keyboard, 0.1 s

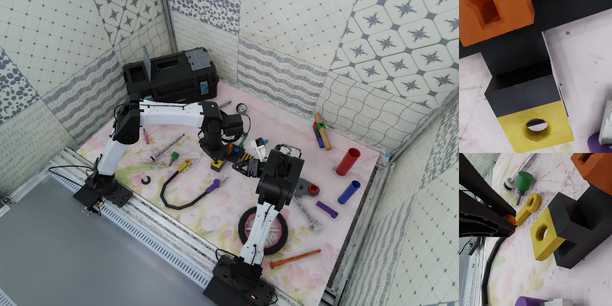R 34 891 515, -93 28 25, 36 85 39, 57. L -58 882 553, -1 100 0, 67 0 -75, 10. Camera 964, 0 84 55, 100 0 0

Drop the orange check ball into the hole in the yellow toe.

L> f3 w1 x10
